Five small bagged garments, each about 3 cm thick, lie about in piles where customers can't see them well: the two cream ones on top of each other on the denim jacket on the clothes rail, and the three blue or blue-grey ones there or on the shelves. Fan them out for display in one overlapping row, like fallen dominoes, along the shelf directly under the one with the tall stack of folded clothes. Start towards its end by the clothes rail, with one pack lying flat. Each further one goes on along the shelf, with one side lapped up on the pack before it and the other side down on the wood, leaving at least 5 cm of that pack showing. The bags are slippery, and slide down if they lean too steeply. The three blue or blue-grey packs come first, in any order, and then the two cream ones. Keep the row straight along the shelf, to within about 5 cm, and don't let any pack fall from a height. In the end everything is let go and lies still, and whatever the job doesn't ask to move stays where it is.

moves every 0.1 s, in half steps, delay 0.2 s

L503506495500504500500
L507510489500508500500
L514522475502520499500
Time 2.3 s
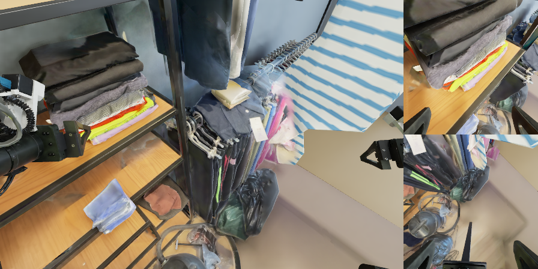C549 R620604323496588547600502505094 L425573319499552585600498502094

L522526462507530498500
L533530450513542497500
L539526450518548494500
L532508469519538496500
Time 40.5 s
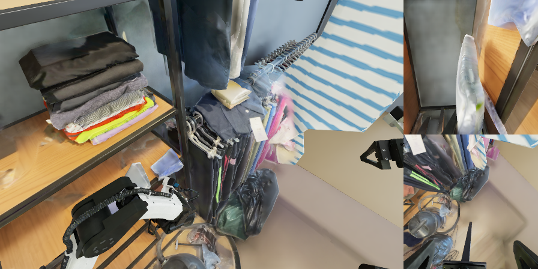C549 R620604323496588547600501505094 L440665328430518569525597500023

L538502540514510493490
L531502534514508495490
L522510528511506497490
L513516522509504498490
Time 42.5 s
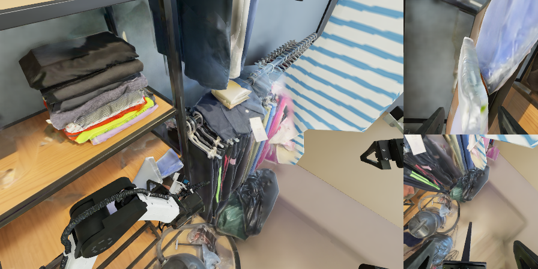C549 R620604323496588547600501505094 L449670336438516577534594508063

L505500505
L505496505
L503498503
hold
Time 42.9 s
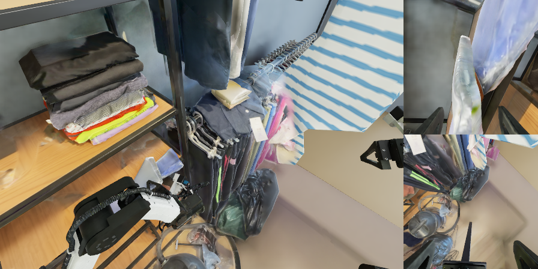C549 R620604323496588547600501505094 L449672336438516577533594508064

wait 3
L500500498
L503500495
L507500489
L509502482
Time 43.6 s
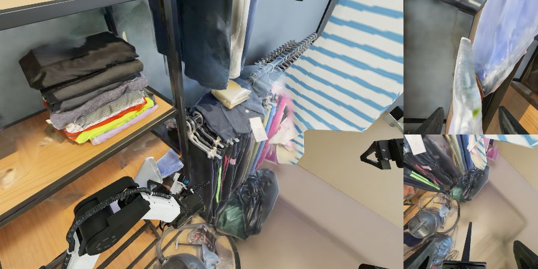C549 R620604323496588547600501505094 L449672337438516577534594509064

L511504472499500504500
L512502466499500506500
L516500459500500508500
L513496454500500508500
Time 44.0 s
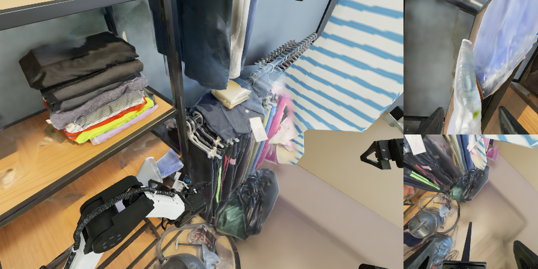C549 R620604323496588547600501505094 L451672337437515576536593511064

L512490451498500510500
L509484447496502509500
L511480445490506506500
L512482441487508503500
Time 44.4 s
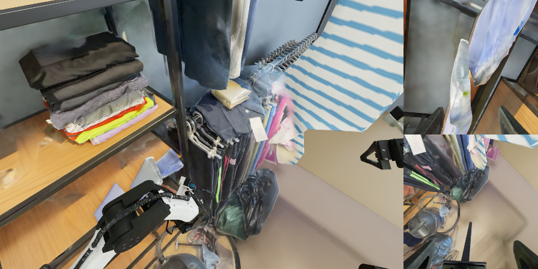C549 R620604323496588547600501505094 L456672333437513577535593513064

L503490429477508503500
L492490416471508501500
L475492409467504502500
L463502409466498506500
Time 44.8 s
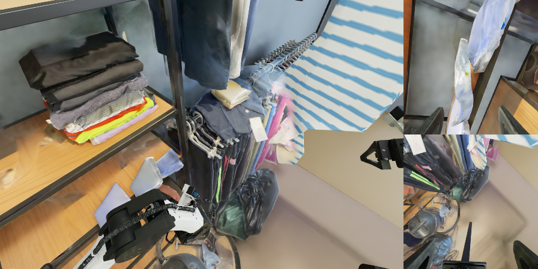C549 R620604323496588547600501505094 L458671325442514580533594507064

L456512417469494509500
L444516418470488513500
L433512420473484516500
L426506422475480519500
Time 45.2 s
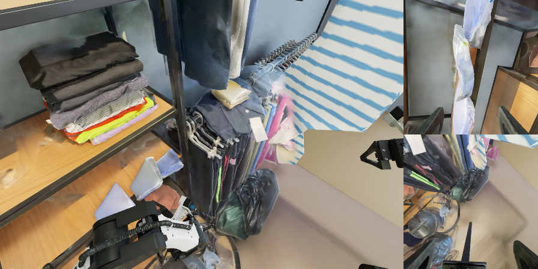C549 R620604323496588547600501505094 L455672314444522580530595495064

L437498437482482516500
L440494444486482517500
L442494449487482518500
L442494449487482519500
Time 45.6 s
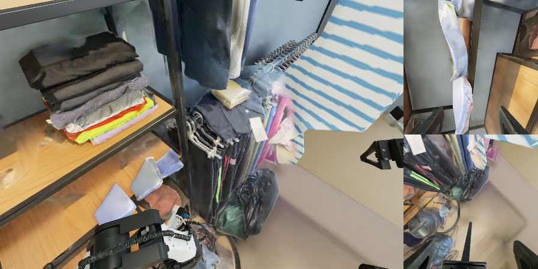C549 R620604323496588547600501505094 L449675306439525575526596489064

L444496451488482522500
L447496456488484522500
L448494459488486522500
L452490461488486522500
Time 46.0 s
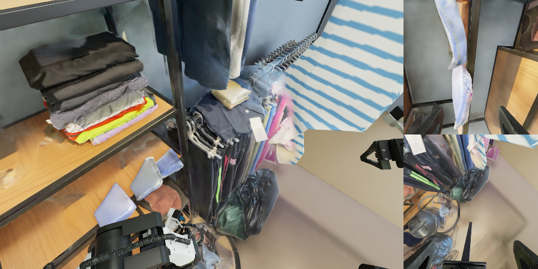C549 R620604323496588547600501505094 L445676303435526572526596489064

L452488461490486522500
L452488461490486522500
L454486462490488522500
L461484468491490520500
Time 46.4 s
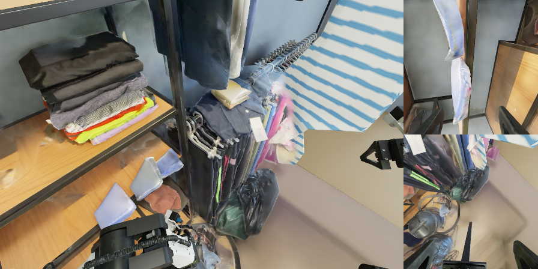C549 R620604323496588547600501505094 L443677301433525569524596488064

L464482471491490520500
L465482473491490520500
L467482474491492520500
L467482474491492520500
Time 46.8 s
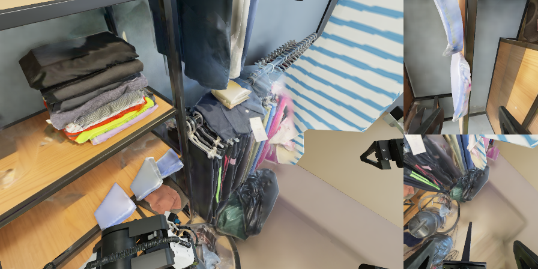C549 R620604323496588547600501505094 L441677300431525568523597489064

L473482477491494518500
L481484485495494513500
L487488493496496509500
L493492496499498506500
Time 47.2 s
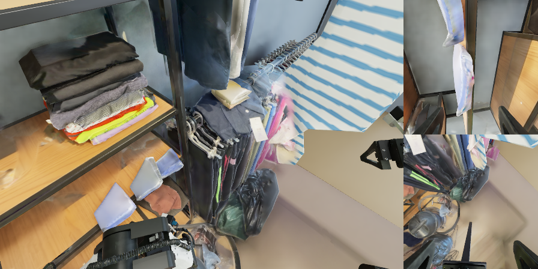C549 R620604323496588547600501505094 L438676297428523566518597487064

L496496499
hold
hold
hold
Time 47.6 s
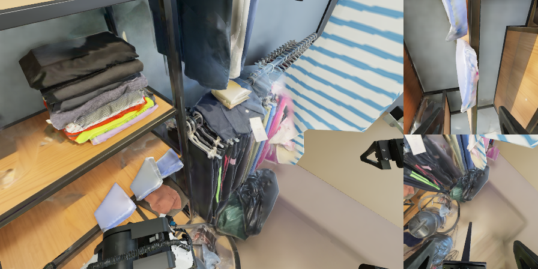C549 R620604323496588547600501505094 L437675296427521565515598486064

hold
L497502505
L492504508
L479506518503500503500
L473510528
L461514540508500502500
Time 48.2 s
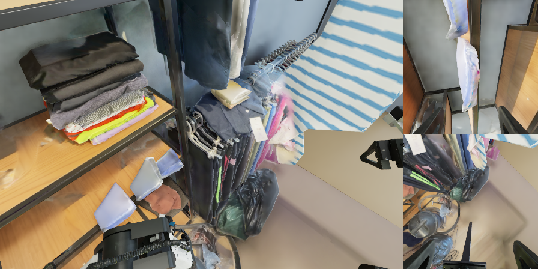C549 R620604323496588547600501505094 L436675296426520564514598485064

L458518547510502500500
L463522549510504500500
L468522546511506497500
L482518539512508495500
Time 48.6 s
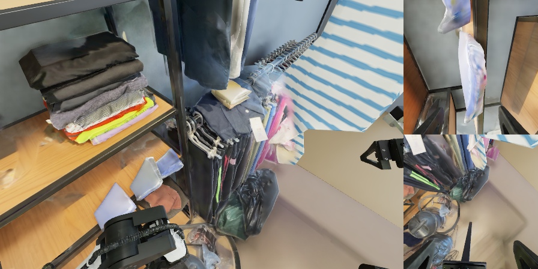C549 R620604323496588547600501505094 L428675300423515561508599487064

L490516533510508494500
L502514525508508494500
L505512520506508493500
L506510516505506495500
